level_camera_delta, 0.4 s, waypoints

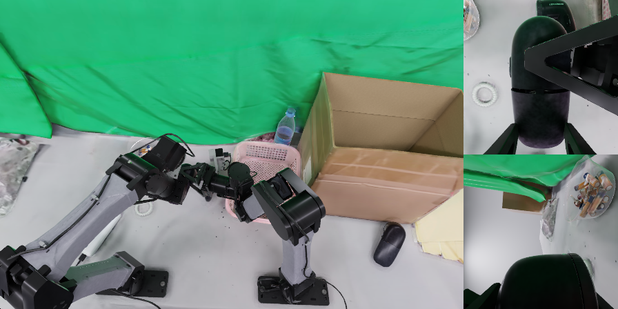R -122 741 406, -95 5 30, 8 99 11, 77. L -143 705 335, 12 95 29, 97 -5 -24, 47. Camera 877, 2 84 55, 100 -2 0

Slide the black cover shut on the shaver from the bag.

R501499501500501500459 L500501499499500501511
